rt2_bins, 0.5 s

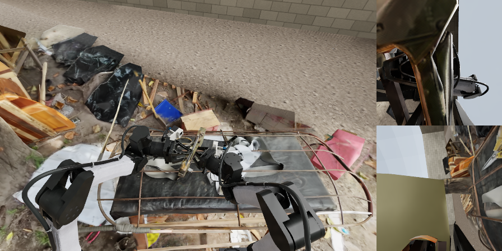R 370 -98 184, 65 75 -4, -11 4 -99, 29. L 319 -82 237, -18 -98 0, -6 2 100, 33. Camera -70 -59 830, 67 -3 -74, -2 -100 2

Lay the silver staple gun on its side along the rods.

0 127 129 128 128 128 128 171 126 127 128 128 129 125 255
